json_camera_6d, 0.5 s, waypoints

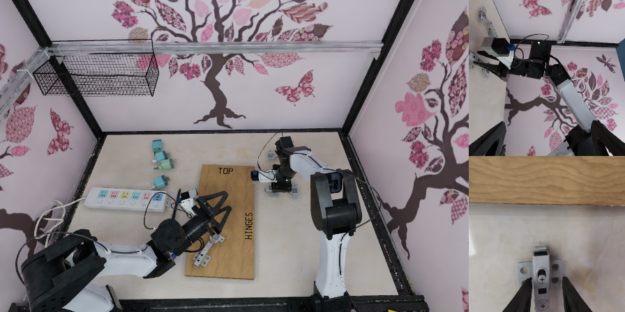R 157 122 1006, -18 50 85, 4 -86 52, 33. L -26 138 760, 74 -58 34, -11 -61 -79, 90. Camera 883, -1 -63 -77
{"right": {"position": [0.157, 0.122, 1.006], "rotation": [-0.983, -0.126, -0.135, 0.039, -0.855, 0.517], "gripper": 0.033}, "left": {"position": [-0.026, 0.138, 0.760], "rotation": [-0.661, -0.546, 0.515, -0.112, -0.607, -0.787], "gripper": 0.090}}

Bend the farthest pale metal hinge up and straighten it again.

{"right": {"position": [0.174, 0.081, 0.955], "rotation": [-0.987, -0.118, -0.106, 0.051, -0.871, 0.489], "gripper": 0.034}, "left": {"position": [-0.026, 0.136, 0.757], "rotation": [-0.660, -0.544, 0.518, -0.127, -0.599, -0.791], "gripper": 0.090}}
